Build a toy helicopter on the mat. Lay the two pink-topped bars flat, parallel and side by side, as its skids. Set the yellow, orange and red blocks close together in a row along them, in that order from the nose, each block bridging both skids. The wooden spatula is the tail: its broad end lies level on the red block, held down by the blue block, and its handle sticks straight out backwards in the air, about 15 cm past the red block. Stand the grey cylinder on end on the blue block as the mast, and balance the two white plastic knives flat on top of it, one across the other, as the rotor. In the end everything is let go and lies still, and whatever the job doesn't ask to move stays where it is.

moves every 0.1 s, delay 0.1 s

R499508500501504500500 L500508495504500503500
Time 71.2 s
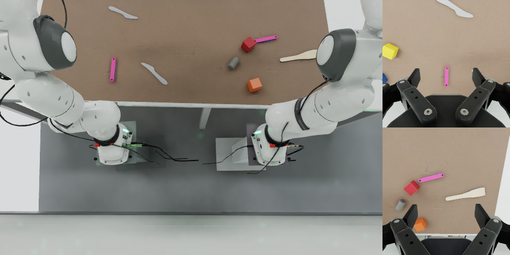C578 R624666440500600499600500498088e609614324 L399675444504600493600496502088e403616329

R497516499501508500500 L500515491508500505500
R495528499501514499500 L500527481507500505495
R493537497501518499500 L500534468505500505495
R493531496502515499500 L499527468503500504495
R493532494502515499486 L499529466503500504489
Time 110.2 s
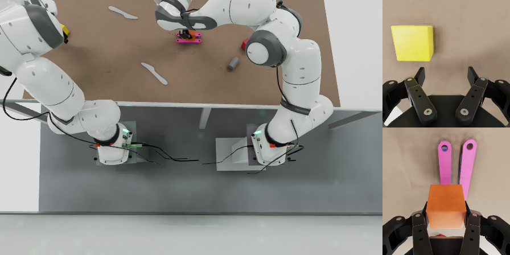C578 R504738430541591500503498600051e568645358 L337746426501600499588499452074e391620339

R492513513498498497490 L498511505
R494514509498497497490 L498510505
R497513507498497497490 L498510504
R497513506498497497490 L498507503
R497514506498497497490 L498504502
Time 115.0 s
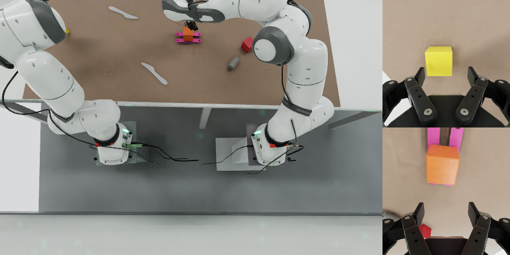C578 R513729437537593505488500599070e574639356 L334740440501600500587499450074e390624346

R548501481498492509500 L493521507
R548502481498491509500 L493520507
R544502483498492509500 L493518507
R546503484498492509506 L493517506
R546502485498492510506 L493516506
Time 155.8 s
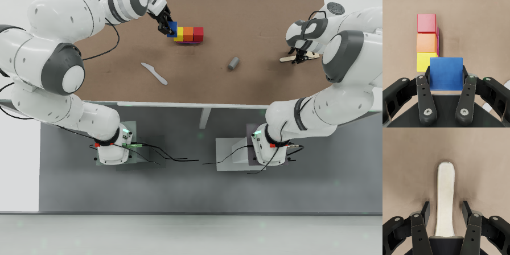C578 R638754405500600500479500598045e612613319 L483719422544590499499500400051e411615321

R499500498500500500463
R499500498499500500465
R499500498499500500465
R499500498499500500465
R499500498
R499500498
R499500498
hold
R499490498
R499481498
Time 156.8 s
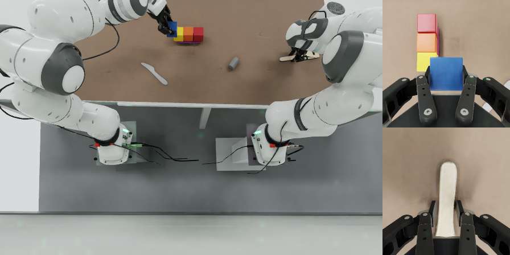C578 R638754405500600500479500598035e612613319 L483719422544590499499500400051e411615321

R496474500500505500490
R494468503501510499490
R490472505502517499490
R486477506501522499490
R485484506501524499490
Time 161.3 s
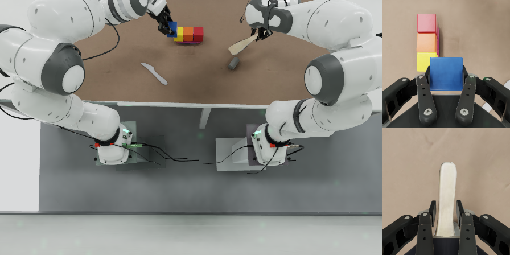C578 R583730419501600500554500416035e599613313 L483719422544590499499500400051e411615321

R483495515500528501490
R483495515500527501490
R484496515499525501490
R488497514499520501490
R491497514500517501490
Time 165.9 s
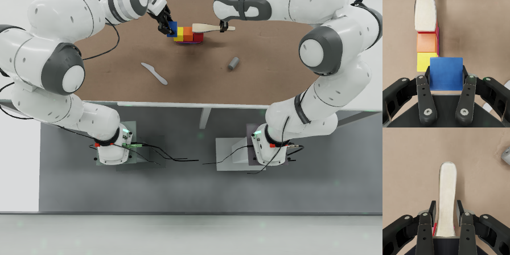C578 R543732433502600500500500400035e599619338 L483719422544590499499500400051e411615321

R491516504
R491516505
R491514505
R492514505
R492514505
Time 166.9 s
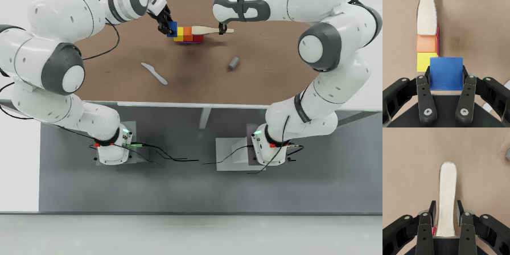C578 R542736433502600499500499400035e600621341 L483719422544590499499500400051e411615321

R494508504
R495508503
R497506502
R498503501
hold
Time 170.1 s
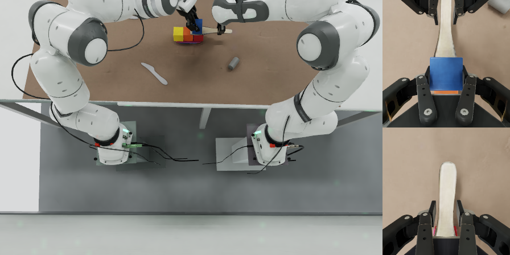C578 R541738434500600500501500400035e599622343 L513730435546589498498498400051e421625347

L500502500502499503490
L500502500502499503490
L500502500502499503490
L500502500501499503490
L499502500501498503490
L498501500
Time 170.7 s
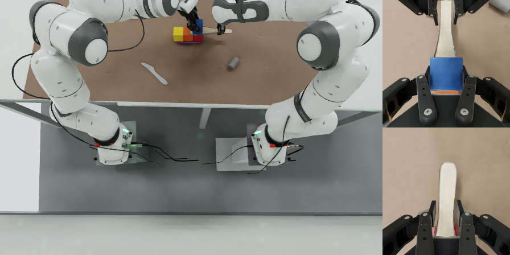C578 R541738434500600500501500400035e599622343 L514731435545590499498500400051e422625347

L498501500
L497501500
L497501500
L497501500
R500500500499500500516 L497501500
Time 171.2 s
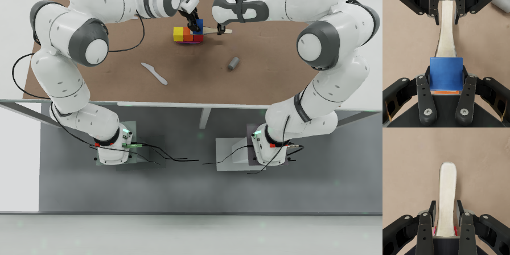C578 R541738434500600500500500400035e599622343 L514731435544590500499500400051e422625346

R500500500499500500516 L497501499
R500500500499500500516 L497501499
R500500500500500500510 L498501499
L498500499
L498500499
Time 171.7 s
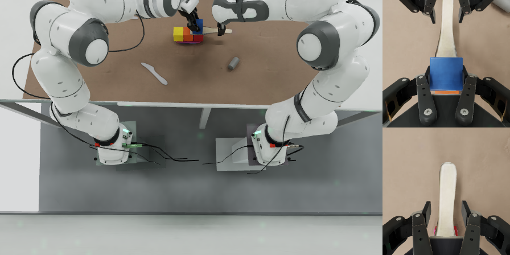C578 R541738434500600500500500400051e599622343 L514731435543590500500500400051e422625346

L498500499
L498500499
L498500499
L498500499
L499500499
L499500499500501500520
L499500498499501500520
L499500498499501500520
L500499499500500499513
L504496500
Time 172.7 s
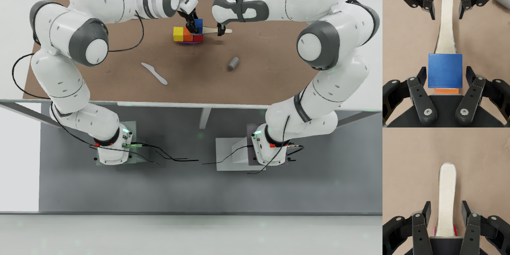C578 R541738434500600500500500400051e599622343 L512732435542591500500500400070e422625346

L505494500
L505494500
L505495500
L504496500
L503498500
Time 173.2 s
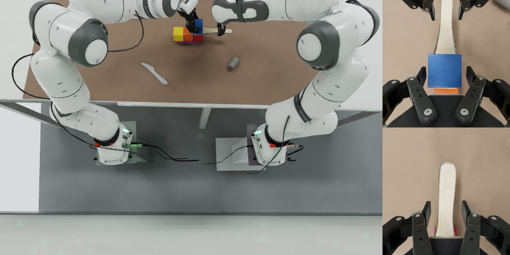C578 R541738434500600500500500400051e599622343 L512731435543590500500500400070e422625346

L502499501
R500491500 L498491501
R500482500 L493483501
R501469498500499499500 L487468500
R502457495500497498500 L481456498499501500500
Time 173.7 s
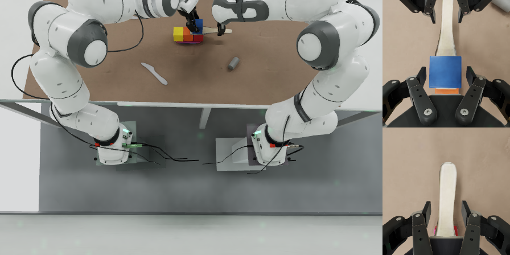C578 R541737434500600500500500400051e599621342 L513729435544590501500501400070e421624344

R505459486500492493500 L474456488498505503500
R508467478500487490500 L470460479498508505500
R510478474500484488500 L467476471499512507491
R512486475501483486500 L463492466500514509491
R514491478502485487500 L463504466500513510492
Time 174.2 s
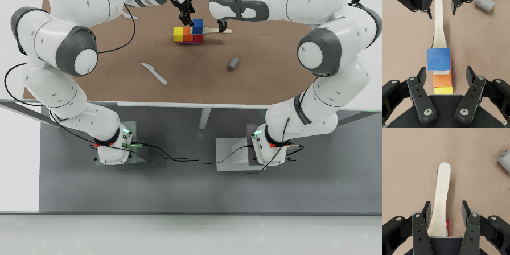C578 R541728431509600501511500401051e598619337 L505714430542591497492501400066e417619335

R516493478503485487500 L460514466501513511492
R518492478503485487500 L459519466501513511492
R518491478503486488500 L461519468501513511492
R518490477504486487505 L460520468502513511491
R519490477505485487505 L460521467503513511491
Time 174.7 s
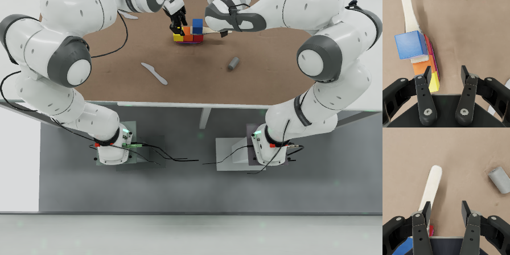C578 R542728425521598506528500404051e596618333 L495719419532594492476500403053e415616327

R518490478505486487505 L462519469503512510492
R519491478505485487500 L461520468503512510492
R519492478506485487500 L461520469504513510492
R519493480506486488500 L464519471504512510492
R518496480507485488500 L464519471505513510500
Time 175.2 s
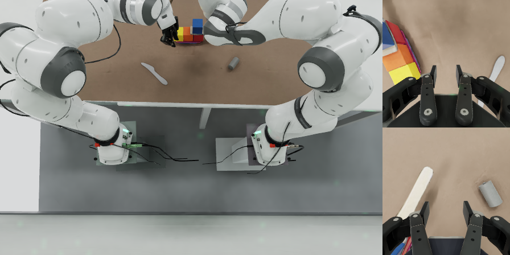C578 R545728418533593515543500410056e594616326 L484727407522597490461499408036e413615320

R517498481508484489500 L465520470506513510500
R516500482507485490500 L468518472506513509500
R517501481508485490500 L467519470506513508500
R517501482509485490500 L466519469507514509500
R516501483509486491500 L467517472507513508500
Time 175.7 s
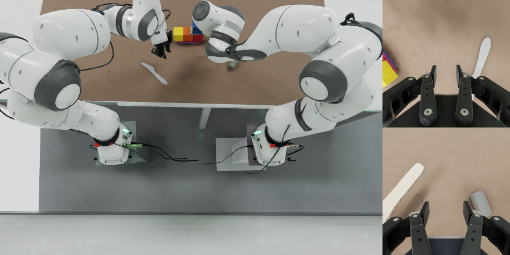C578 R548731411540587528558499419056e593614318 L473735397512599491447499415036e411614312

R516501483510487491500 L469515473507512508500
R516500484511488491500 L472513476507511507500
R515499485511489492500 L475510479506510507500
R513497488509491494500 L481507485505508506500
R512496490508492495500 L484505488505507505500
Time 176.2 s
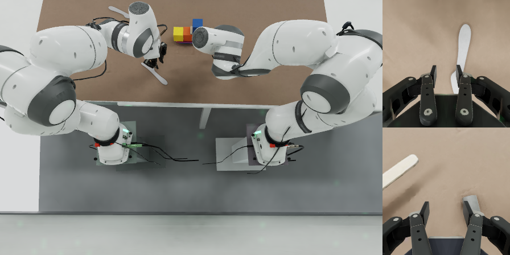C578 R550735405543580541571498429056e593614312 L464742388505600495437499422036e409614304

R512495492508493496500 L486503491505507504500
R511495493508493496500 L487503491504506504500
R510495493508494496500 L488502492504506504500
R510494494508495497500 L490501494504505504500
R509494494508495497500 L492499497503504503500
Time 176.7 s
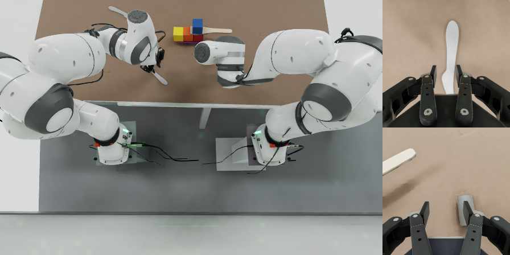C578 R552737402543576549577498436056e593614307 L460744384503600497433499426036e408614300

R509494494508495497500 L494498499503503503500
R510494494508494497500 L496497500503503502500
R509492496507496497500 L496497501503503502500
R508491498506497498500 L496497500503502502500
R507489501505499499500 L496496500502502502500
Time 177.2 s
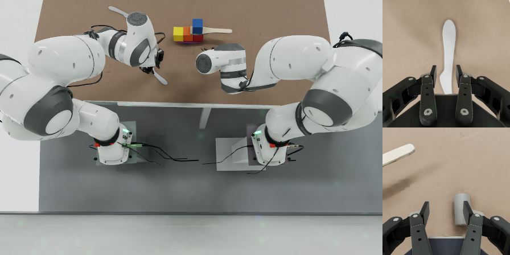C578 R553739400542573554580498441056e592614305 L459745383502600498432500427036e408614299

R506489502505499500500 L497496500502501502500
R506489502505500500500 L498497500
R506490502505500500500 L499498500
R506491502504500499500 L499500499
R504493501503499499500
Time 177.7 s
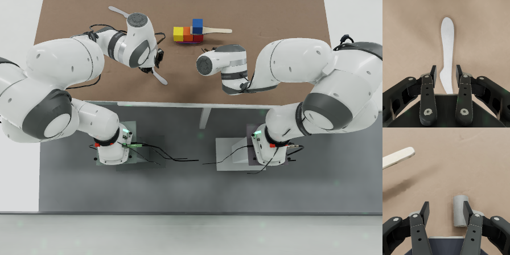C578 R553738400542571556581499441056e592614303 L459744383500600500430501429036e407614297

R502496500
hold
hold
R499502501
R499502501
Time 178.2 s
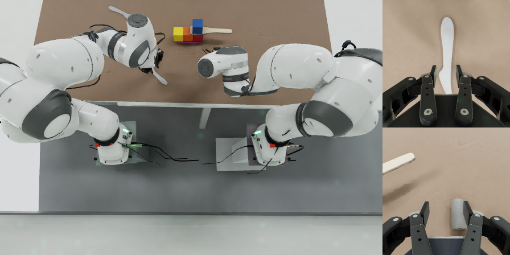C578 R554736399542569559581500442056e592614299 L458744383500600501431500428036e407614297

R499502501
R499502501
R499502501
R499502501
R499502501
R498502501
R498502500
R504507497 L501508501
R511512495499501501500 L501516501
R517521492 L501521501
R521527491 L502524502
R517522492 L503521503
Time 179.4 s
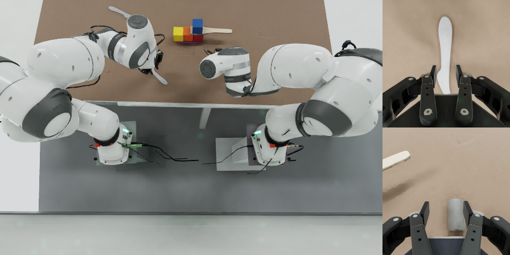C578 R557739399542569559581500442056e592614300 L458746383500600500431500428036e407614298

R511524493499502500500 L504518504
R505523495 L504516504
R502520496 L504513504
R502520497 L503512504
R502518499 L503511504
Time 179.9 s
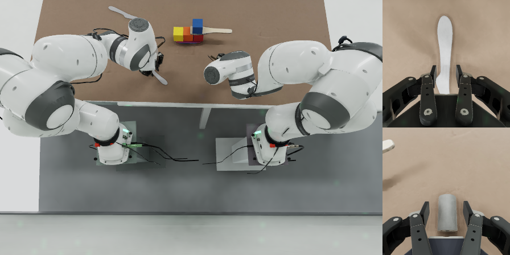C578 R561746397542569559581501442056e592614304 L458750382500600499431499428036e408614302

R501514500 L503510504
R500513500 L503510503
R500511501 L503510503
R499508501 L503509503
R499505502 L503509503
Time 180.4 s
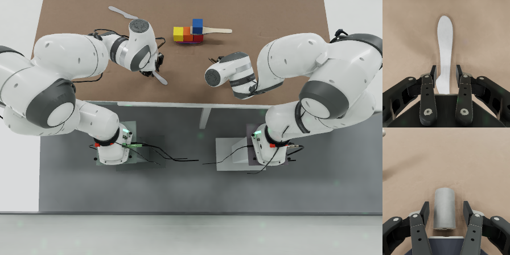C578 R561751396541570558581501442056e592614310 L458751382500600499431499428036e409614303

R499502503 L503509504
R499501503 L503510504
R499500503 L503510504
R499501502 L502510503
R499502501 L502510503
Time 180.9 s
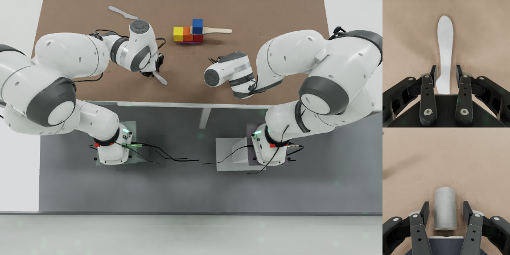C578 R561751397542570558581500441056e592614312 L458752382500600499431499428036e409614304

L502510504
L502510504
L503510504
L503510504
L502509504
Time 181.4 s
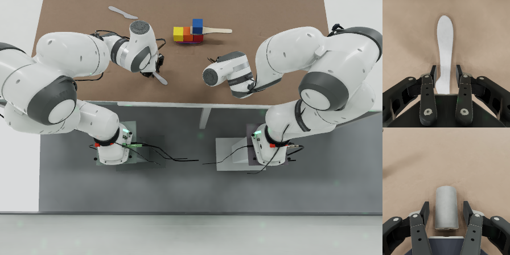C578 R561752397543570557580500440056e592614314 L458753382500600499431499428036e410614305

L502508504
L502507504
L502507504
L501506503
L500505503
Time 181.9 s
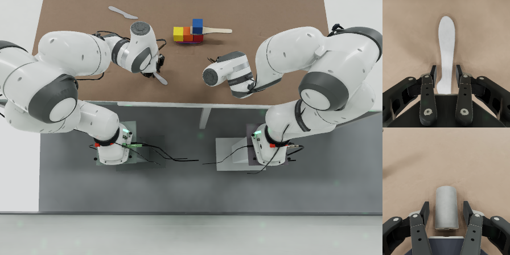C578 R561752397543570557580500440056e592614314 L459754383500600500431500428037e410614306

R500500500 L500500500
hold
hold
hold
hold
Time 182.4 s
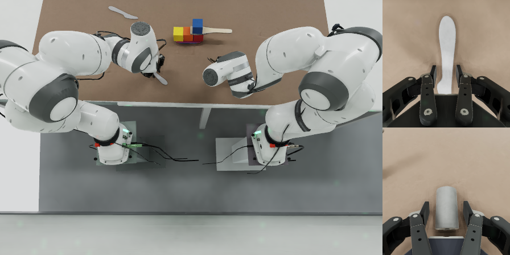C578 R561752397543570557580500440056e592614314 L459754383500600500431500428037e410614307

L500499500
R500500499500500500460 L500499500500500500464
R500500499500500500460 L500499500500500500464
R500500499500500500460 L500499500500500500466
R500500500500500500462 L500500500500500500480
R500500500500500500468 L500500500500500500480
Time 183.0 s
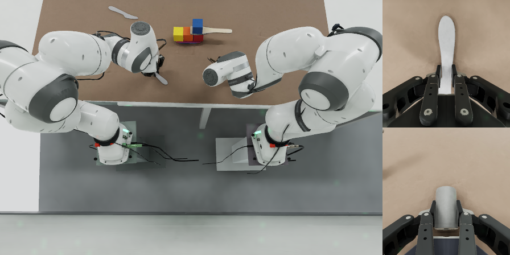C578 R561752397543570557580500440033e592614314 L459754383500600500431500428021e410614306

R500500500500500500468 L500500500500500500480
R500500500500500500468
R500491500 L500490500
R499481500 L500480501
R494471504495503503490 L506465507
R488462509492504506490 L510449513
R483458515490504510490 L514441518
